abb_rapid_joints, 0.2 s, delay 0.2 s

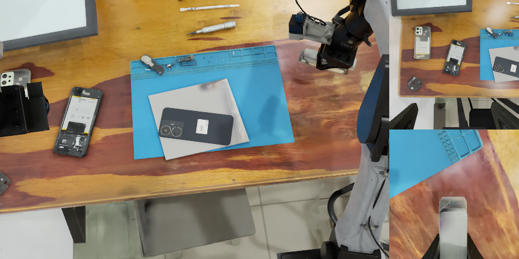R joints -13 127 106 -68 -14 -76, 431 -290 59, 8 22 -97, 89 -45 -3, 28. L joints 13 78 98 -83 6 11, 278 278 300, 47 1 -88, 1 -100 0, 92. Camera -1 -3 845, 36 2 -93, -10 -99 -6
T_ROB_R: MoveAbsJ [-13.1,126.6,105.8,-67.8,-13.6,-75.9], vmax, fine, tool0;
T_ROB_R: g_MoveTo 27.9;
T_ROB_L: MoveAbsJ [13.0,77.5,97.9,-83.2,5.5,11.4], vmax, fine, tool0;
T_ROB_L: g_MoveTo 92.2;

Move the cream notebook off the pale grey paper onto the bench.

T_ROB_R: MoveAbsJ [-13.9,128.8,100.6,-59.3,-14.4,-76.7], vmax, fine, tool0;
T_ROB_R: g_MoveTo 16.5;
